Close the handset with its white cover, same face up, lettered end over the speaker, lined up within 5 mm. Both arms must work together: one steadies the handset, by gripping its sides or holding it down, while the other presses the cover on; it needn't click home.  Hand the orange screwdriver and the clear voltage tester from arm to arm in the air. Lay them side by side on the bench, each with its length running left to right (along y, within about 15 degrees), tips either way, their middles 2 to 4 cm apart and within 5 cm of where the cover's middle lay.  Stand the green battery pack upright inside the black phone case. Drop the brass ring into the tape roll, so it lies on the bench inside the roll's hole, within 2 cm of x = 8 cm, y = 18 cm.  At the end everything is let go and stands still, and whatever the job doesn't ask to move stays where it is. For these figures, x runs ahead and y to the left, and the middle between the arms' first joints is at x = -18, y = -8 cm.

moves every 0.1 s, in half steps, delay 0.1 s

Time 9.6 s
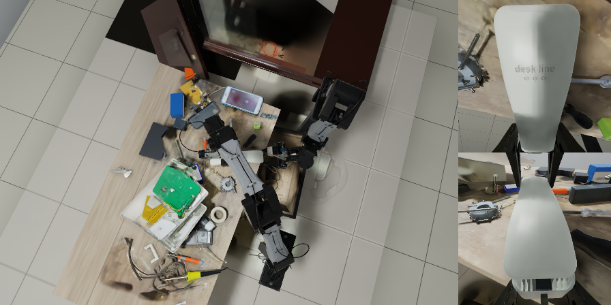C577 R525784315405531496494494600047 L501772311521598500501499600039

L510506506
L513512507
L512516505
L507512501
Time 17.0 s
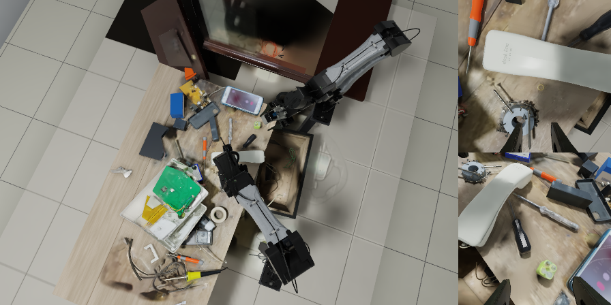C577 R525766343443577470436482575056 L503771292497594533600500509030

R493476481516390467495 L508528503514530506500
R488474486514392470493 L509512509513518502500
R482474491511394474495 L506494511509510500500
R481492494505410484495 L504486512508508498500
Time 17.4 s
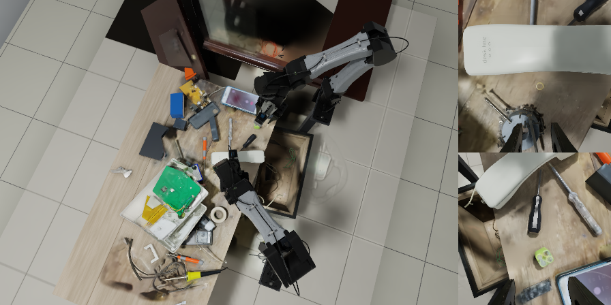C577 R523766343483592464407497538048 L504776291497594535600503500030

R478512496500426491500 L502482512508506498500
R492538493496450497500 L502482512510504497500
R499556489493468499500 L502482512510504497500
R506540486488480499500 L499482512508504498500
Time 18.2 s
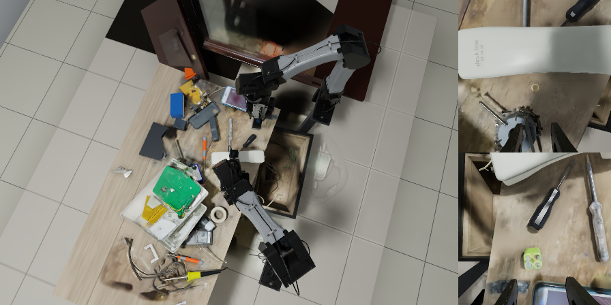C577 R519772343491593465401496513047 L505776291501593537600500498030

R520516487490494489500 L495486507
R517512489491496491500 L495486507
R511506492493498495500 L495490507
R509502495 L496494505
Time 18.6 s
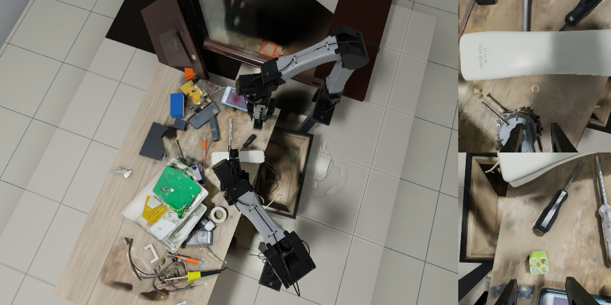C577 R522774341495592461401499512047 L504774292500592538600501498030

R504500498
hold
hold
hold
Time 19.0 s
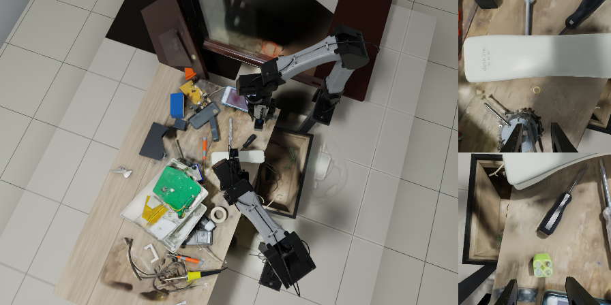C577 R522774341496591460401500511047 L504774293500592539600501498030

R497516499502498499500 L500514513496500502500
R494534497502496499500 L500528525492500502500
R492542497 L501544533487500500500
R496542497 L508562532481498499500
R499534498 L508560523483496498500
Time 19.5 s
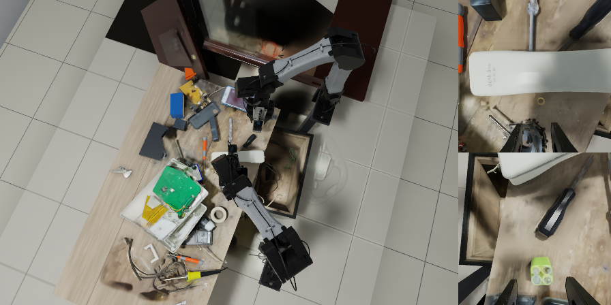C577 R521779341497591460401501510047 L503776298499593537600502497030

R499532498 L504552516488496499500
R499522498 L503544510491496500500
R499512498 L505544504488496499500
R496504497 L509546495487498498500
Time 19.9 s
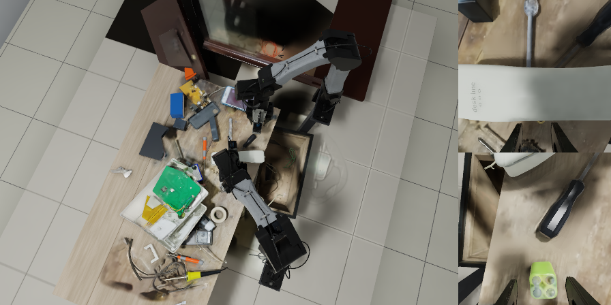C577 R522783341497592460401502510047 L503781301500593536600501498030

R496502497 L509546491486498498500
R496502497 L510538488488498499500
L510534488488498499500
L511532490490498498500
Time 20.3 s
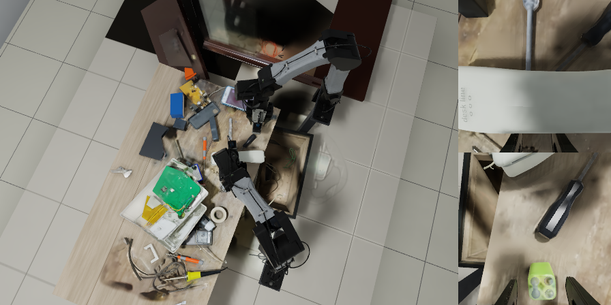C577 R521783341497591460401501510047 L503783301499594535600501498030

L511532487490498498500
L511532487489498497500
L513532486487498498500
L511528487489500497500
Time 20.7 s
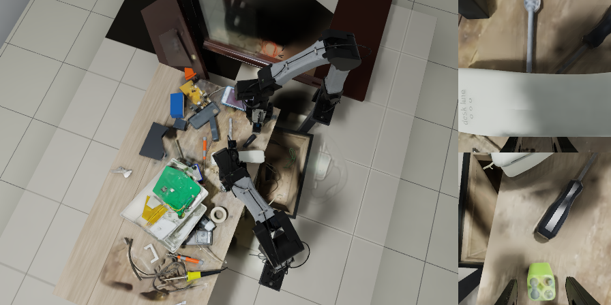C577 R521783341496591460401501510047 L503784301499594534600501499030

L510520488493500499500
L505512488
L506510490
L504508491
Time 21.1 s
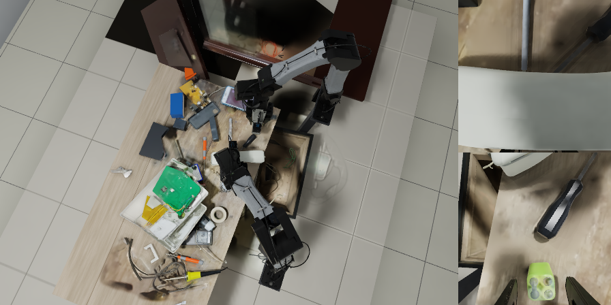C577 R521783341496592460401501510047 L504786301499595532600501499030

L504508491
L504508491
L504506491
L504508491
L504508491
L504506491
L503506492
L503506494
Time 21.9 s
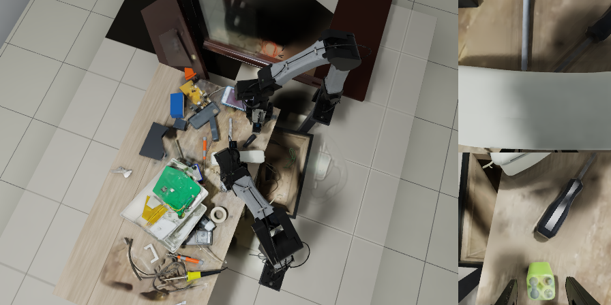C577 R521783341496592460401501510047 L504786301499595533600501499030

L503506494
L503506494
L502506495
L502506495
L503506496
L502506495
L502506495
L502506495
L502506495
L502506495
L502506495
R500500500500498500469 L502506495496500497477
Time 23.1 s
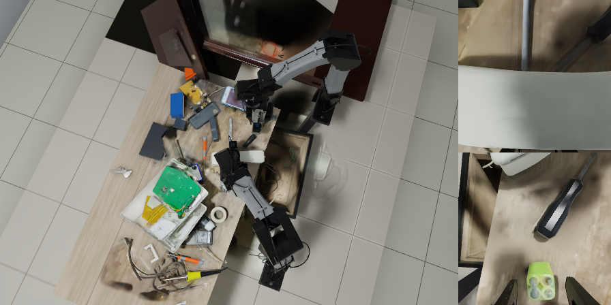C577 R521783341496592460401501510047 L504786301499595533600502499030

R500500500500498500469 L502506495496500497477
R500500500500498500485 L503506496497500499490
R500500500500500500494 L503506496
R500500500500500500494 L503506496
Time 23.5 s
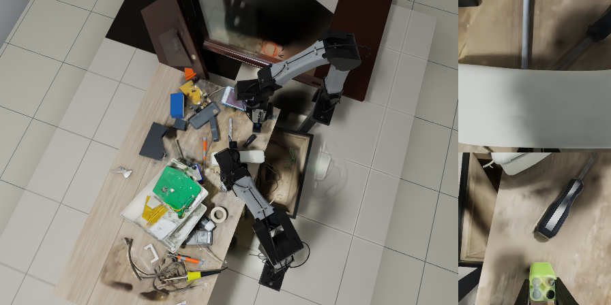C577 R522783341497592460400501510023 L504786300499595532600502499009

R500500500500500500494 L503506496
R500498500500500500504 L501504497
L501504497
L502504499
L502504499
L502504499
L502504499
L502504499
L502504499
L502504499
L502504499
L501504497
L502504499
L502504499
R490458498498500505500 L498472496502500499500
R485418497497500508500 L495440494505500502500
R462390500498506513500 L494420488506500503500
R440376502497512520500 L484400499515500508500
R406416515497530515500 L475380495519500510500
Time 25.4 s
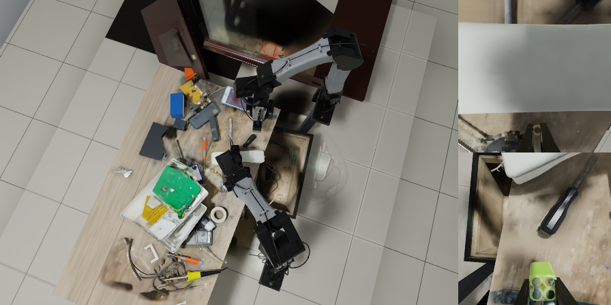C577 R518771341496592460401500511023 L508782293504597523600496499009

R383458531497550508500 L469370484520500512500
R367490544500564500500 L450390461524508519500
R368510549500570496500 L435410444527514526500
R363504549500572496500 L432438416522520529500
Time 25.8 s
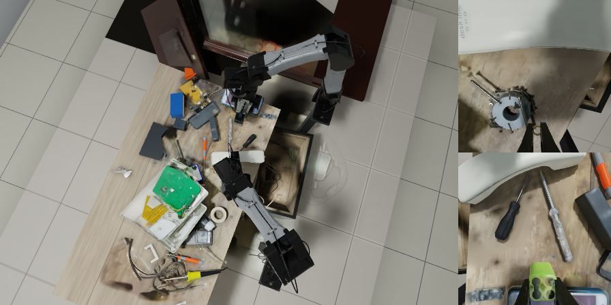C577 R500769346486592462406499533023 L504772283500597525600500500009

R357496550499574498500 L438460403517526527500
R357494550500576500500 L441470413517528527500
R361498550498576501500 L444472428519530528500
R397522540498560501500 L454484454519526524500
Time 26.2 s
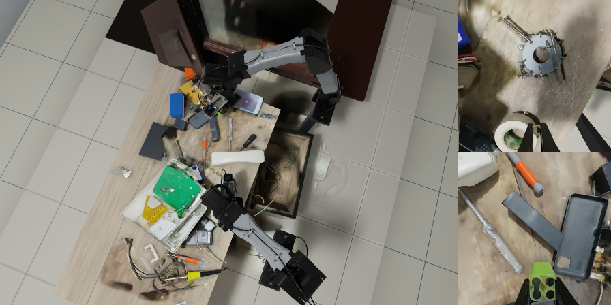C577 R476772355475592471424500565023 L496774261495597525599508492009

R431544532498542501500 L458492475520522521500
R465554523500526500500 L463502490517516516500
R479554516500516500500 L465508493516512514500
R491546514500512500500 L469498505515508512500
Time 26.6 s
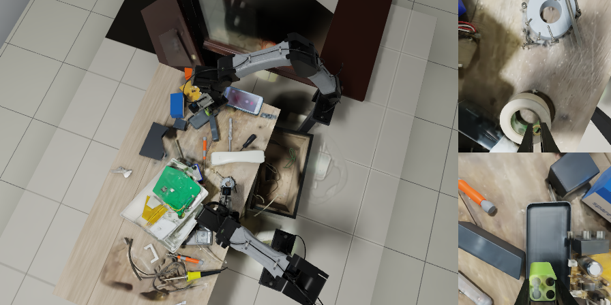C577 R470778357470592473431498573023 L493779255493596528599511487009

R502548512500510496500 L474486511514508510500
R504536512500508496500 L475474517514506510500
R502522512501508497500 L475474517513504511500
R499514512499508498500 L475474517513502511500
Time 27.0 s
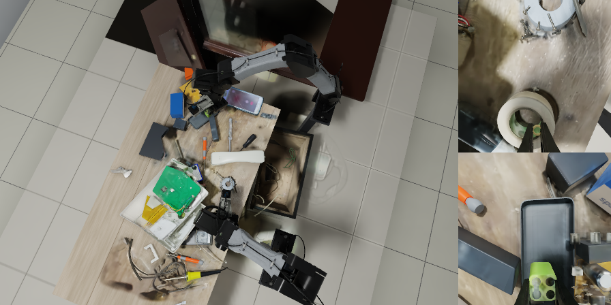C577 R470782358471592474432499573023 L493780254494596529598511485009

R499512512499506498500 L475474517513502511500
R499510512499506498500 L481476515511500508500
R499510512499506498500 L484478513508500507500
R498510510499506498500 L486478512506500508500
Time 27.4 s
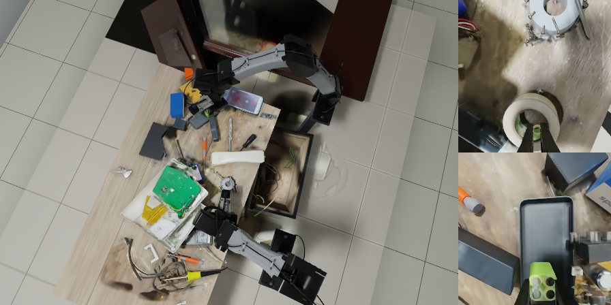C577 R470783358470592474433499574023 L492780255493595531598513485009

R501510506 L485480510506500508500
R502508504 L487482509505500506500
R502508504 L489488506
R501506502 L493492504
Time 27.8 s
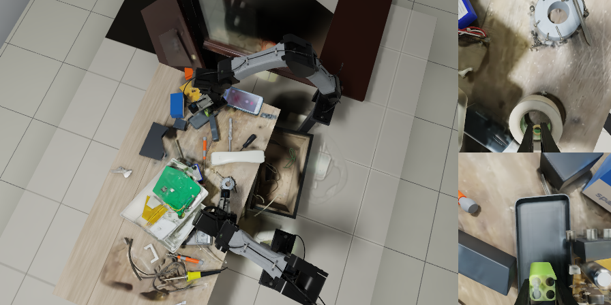C577 R470783359470592474434500575023 L491778256490594534598516485009

R501508502 L495496503
R502508504
R502506504
R501506502
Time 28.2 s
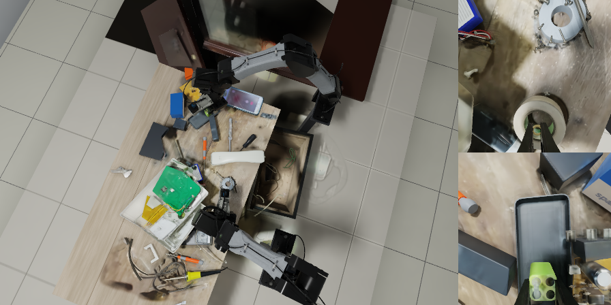C577 R470783359470592473434500575023 L490778257490593534598516485009

R501506502
R501506502
R501506502
R503506501502500499517 L500500500498500501514
R502506499502500499518 L500500500498500501514
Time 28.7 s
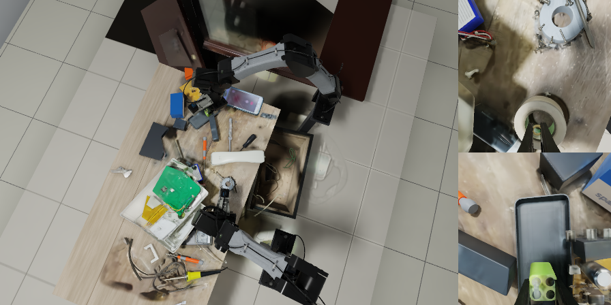C577 R470785359471592475435500576033 L490778257489593534598516485018

R503502501502500499511 L499500498497500499508
R495484496
R495476494
R495476494 L505506497
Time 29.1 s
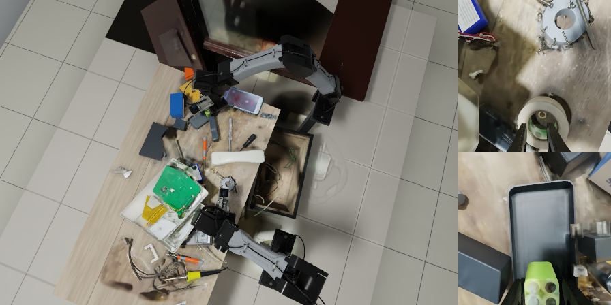C577 R471787360472593476435500576039 L489777257489593535597517486022

R486444494497498508500 L504506495
R477414494498498513500 L504506495
R476384492497498515500 L509470495501500502500
R480368492498500517500 L512434496503500505500
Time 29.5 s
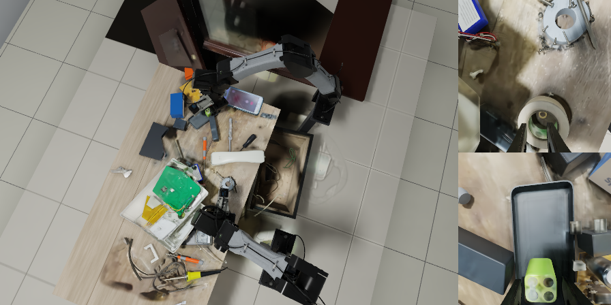C577 R471783360474593476435501576039 L490777256490594534598516485022

R508386485495474521500 L520414503517514498510
R530408475495450525500 L522412511529528487510
R558442465495424525494 L539442514535540473514
R582470462496408522494 L549462517541548465509
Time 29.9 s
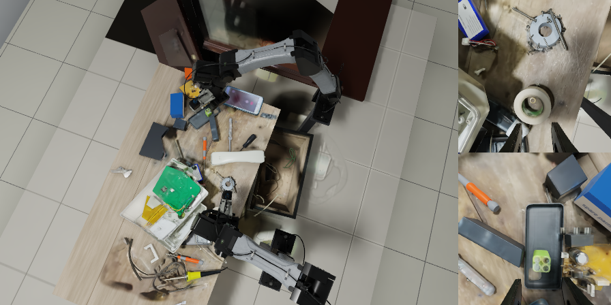C577 R474770357470591470424497565037 L495764254500592539597508479036

R589482458495398525493 L536480522533538476500
R588478457492394529495 L516486523527526491500
R572484460492406529500 L504486521519514501500
R556496464491418530500 L503490514513506500500
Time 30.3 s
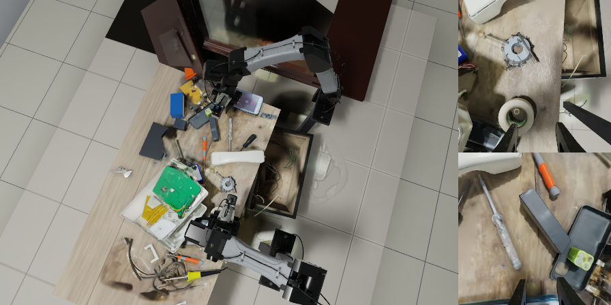C577 R489770349483588455402491519030 L499762255516587547594502465040

R536524474491444523500 L503494510510502497500
R520544483493466517500 L502494508508502498500
R510528488495482512500 L501496506506502499500
R509512491496488505500
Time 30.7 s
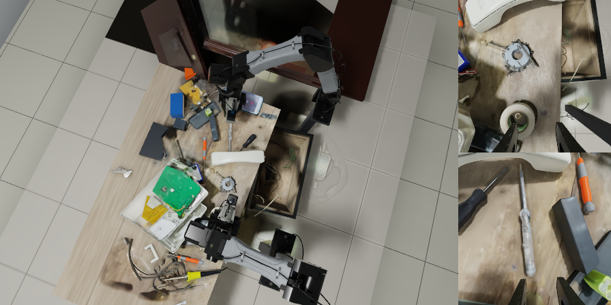C577 R493776346485586452401484504030 L499762256517585550593503464040

R504500491495492503500
R503496492495494503500
R503498492495494503500
R503498492495494503500
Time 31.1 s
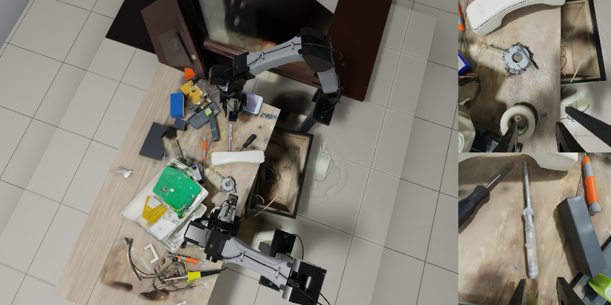C577 R493776346485586451401484502030 L499761256518584551593503464040

R502498495496496502500
R503500496
hold
hold
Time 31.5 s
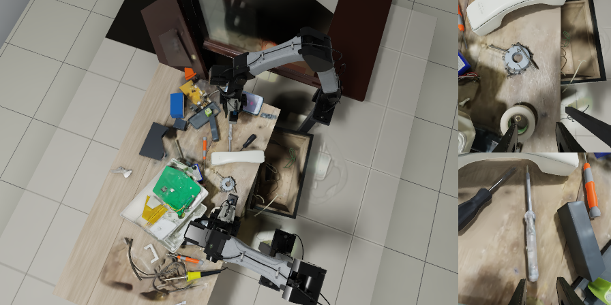C577 R494776345485585449401483501030 L499761256518584551593503464040

hold
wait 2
R500518500
R502538499500498500500
R505548497
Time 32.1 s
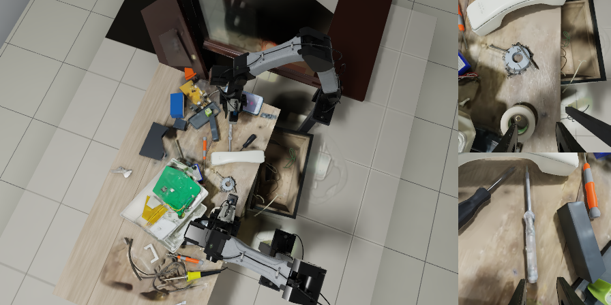C577 R493777345483584449402481501030 L499761256517584551593503464040

R506554499
R508554498499498494500
R506552499499500494500
R506536499
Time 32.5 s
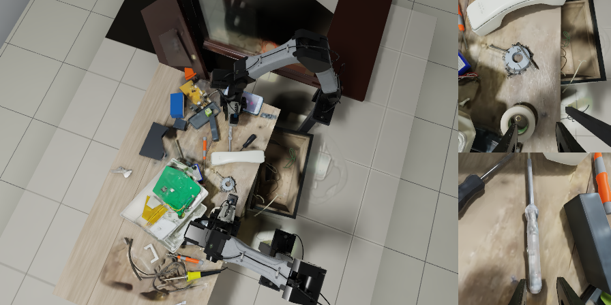C577 R493784345484584449402481500030 L499761256517584551593503464040

R506524499
R504514498
R502512499
R502512499
R502512499
R502510499
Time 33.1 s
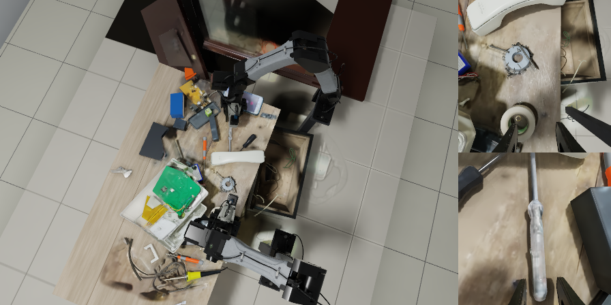C577 R494786345485585449402483500030 L499761256517584551593503464040

R502506499
hold
hold
R500502500502500499477
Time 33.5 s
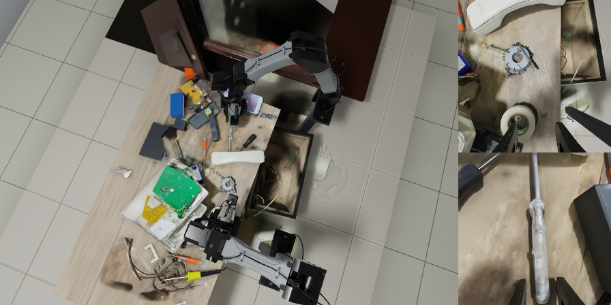C577 R494786345485584449401483500030 L499761256517584551593503464040

R500502500502500499477
R500500500502500499490
R498500501502500499494
R498500501502500499495
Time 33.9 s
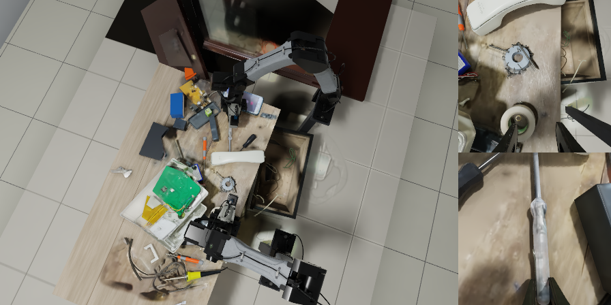C577 R494787344486584448401483500013 L499761256517584551593503464040

R498500501503500501495
hold
hold
R491484518502500504490
R484466535502500508490
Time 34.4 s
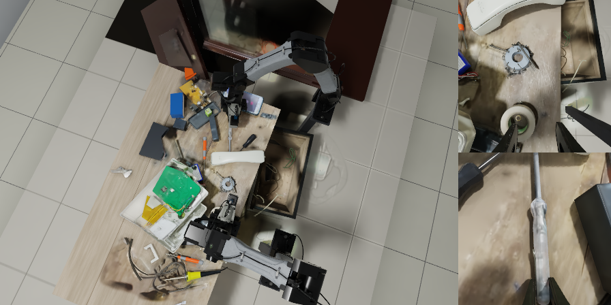C577 R494787345486585449401484500013 L499761256517584551593503464040

R483462545501500511490
R480460553500498513490
R485436537499496512490
R483408520498496514490
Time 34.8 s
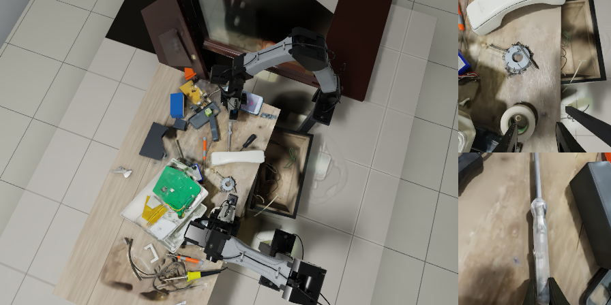C577 R495785352487586450401487502013 L499761256517584551593503464040

R484388504498496514490
R487372500499496516490
R495384478501500533490
R505406457504504547490
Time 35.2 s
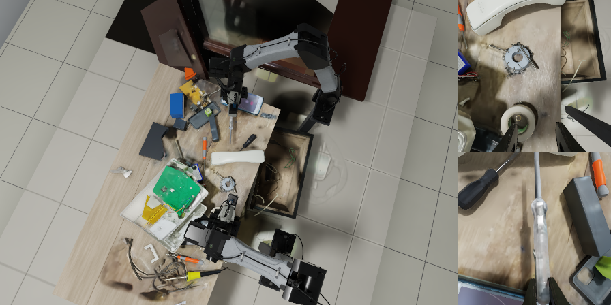C577 R493771352482585451402479501013 L499761256517584551593503464040

R533438433507510553490 L507486526499500489500
R553466411507514548490 L512472550497500481500
R564480406508520550490 L523454583497500468500
R563482409509526552490 L534442604497498459500
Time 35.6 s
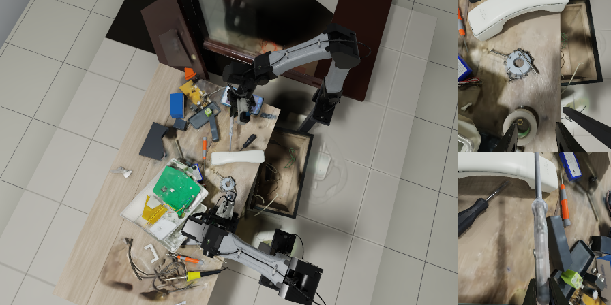C577 R499763335452575455416446501013 L500756264526584548592493461040

R562482411511532555490 L536436617497494454500
R556482417512536562490 L538432620497492452500
R552486426513540563490 L542452611499492455500
R547486439513544563490 L546472602499492460500
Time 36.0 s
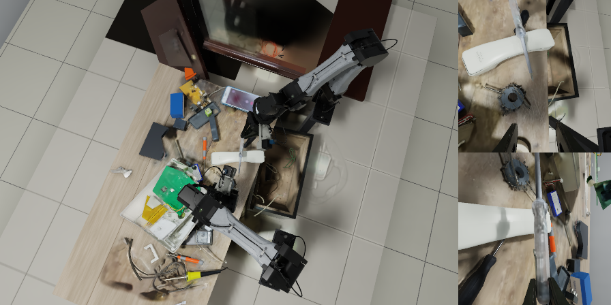C577 R510759313425553460441419503013 L503747283542578546589475461040

R535486459512544557490 L553506576498492470500
R528494476513544552490 L553528558498492479500
R514502509512536532490 L542524532499494485500
R506500529511528517490 L537522506493494483500
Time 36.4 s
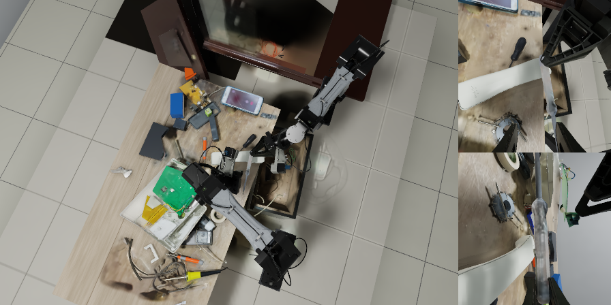C577 R516758303411534470462408506013 L507749292546576547588471462040

R497492533507518510490 L526512498495496487500
R497488524504512507490 L524510499496498488500
R499490516503506505490 L524510499499500489500
R502492512502504504490 L524510499499500489500
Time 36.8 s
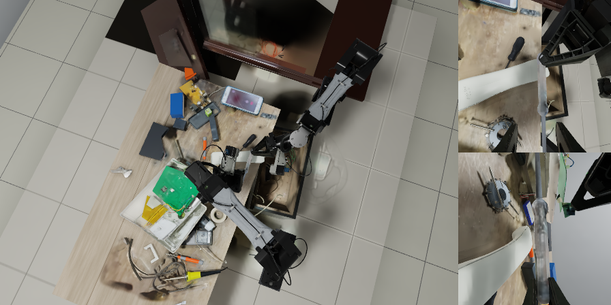C577 R515758307408533478465406506013 L508750292547575547588468464040

R503492510 L518506500501500493500
R503490505 L510500502
R501488502 L504498500
R500488500 L502496499
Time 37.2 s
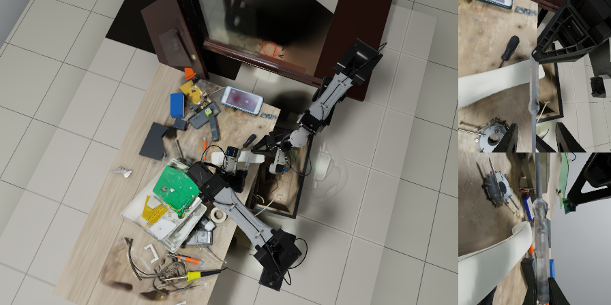C577 R515758308408533480466406505013 L510751292549574546586464465040

R499490498 L502496499
R499496498
R501498497
L500496500
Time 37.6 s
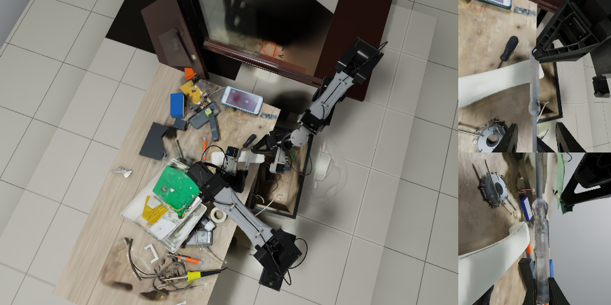C577 R515757308408532479466406505013 L510751292550573546586464465040

hold
hold
hold
hold
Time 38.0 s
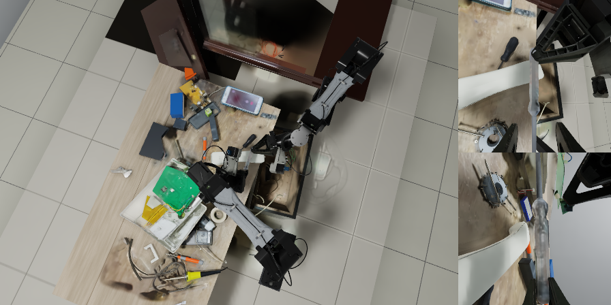C577 R515757308408532479466406505013 L510751292549573547587465464040

hold
L508518511498502501500
L516534523496502502500
L524542524493502499500
L524544519489500497500
L516544514489496497500
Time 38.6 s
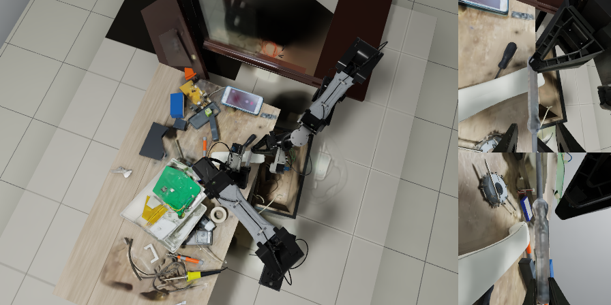C577 R515757308408532479466406505013 L514754296549573547586468461040

L513548511489496497500
L506540503487496498500
L501530497487496498500
L495526496490498498500
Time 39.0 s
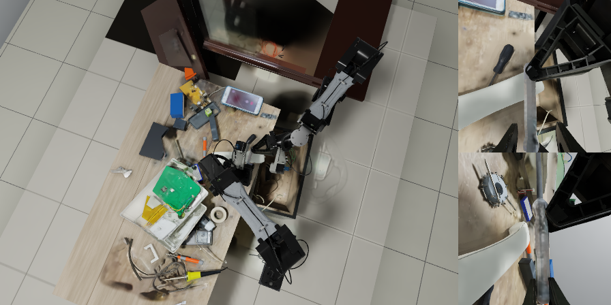C577 R515757308408532479466406505013 L516757298549573547586467462040

L494526497490498498500
L494524497490498498500
L494524497490498498500
L495520498493498499500
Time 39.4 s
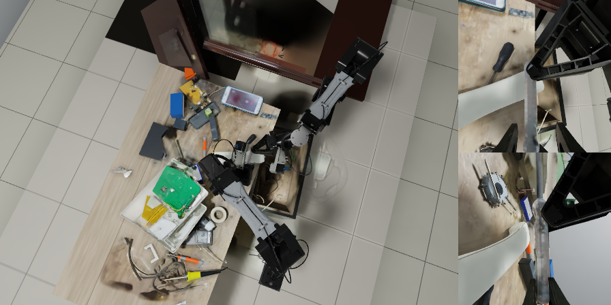C577 R515757308408532479466406505013 L516758298549574546586465463040

L495510498
L497504499
hold
hold
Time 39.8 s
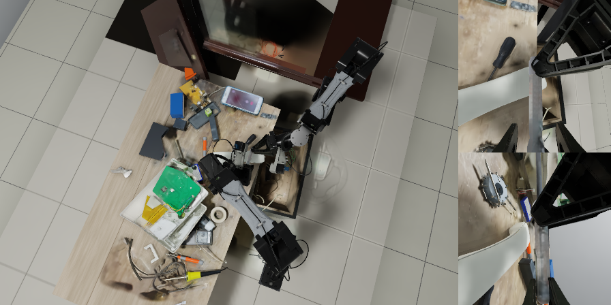C577 R515757308408532479466406505013 L516760298549575544586465464040

hold
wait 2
L498500501500500500467
L498500501500500500467
L498500501500500500486
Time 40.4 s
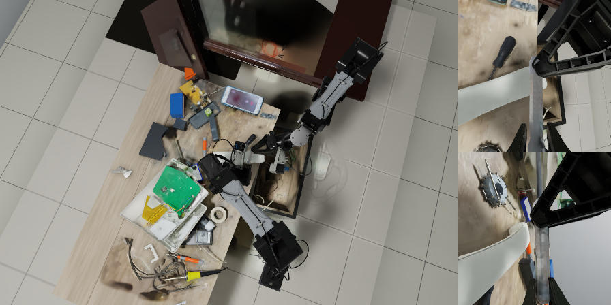C577 R515757308408532479466406505013 L516760298549575544586465464015

L500498500500500500493
L501498502500500500493
L500498500500500500493
R498500501498500501522
R498500501498500501522
R500500500500500500516
